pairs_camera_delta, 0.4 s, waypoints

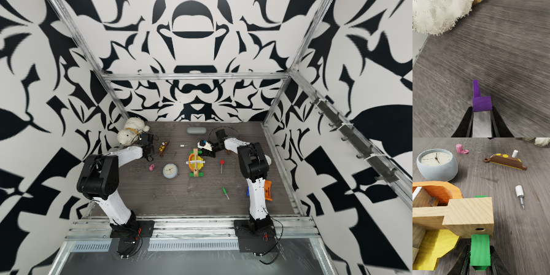R -32 105 878, -84 35 41, -6 -81 58, 21. L -419 101 886, -47 14 87, 85 -18 49, 19. Camera 801, 1 -63 -78

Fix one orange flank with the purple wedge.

R: position x=-27 y=+34 z=-23 rotation rx=-4.0 ry=-13.2 rz=-14.8 grip=-21 | L: position x=+33 y=-24 z=-32 rotation rx=-7.2 ry=+4.5 rz=+18.8 grip=-19
